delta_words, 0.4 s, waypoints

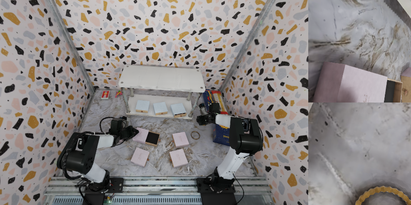R 363 843 544, -12 85 52, 96 -2 26, 47. L -99 821 425, 66 59 46, 64 -76 5, 4. Camera 870, 1 77 64, 100 -2 0

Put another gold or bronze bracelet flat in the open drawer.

R down 28 near 14 tipnear 3 cw 1 tipright 1 open 1 L left 7 down 23 near 16 tipnear 6 ccw 1 tipleft 3 open 1
